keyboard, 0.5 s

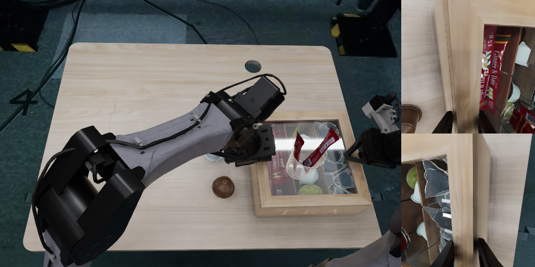R 365 633 287, -35 92 19, 94 35 1, 30. L 151 642 286, 45 89 7, 89 -45 1, 30. Camera 727, 3 88 47, 100 -3 0

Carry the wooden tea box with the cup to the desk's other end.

R> d1 r1 w2 i1 x11 L> d1 s1 x11
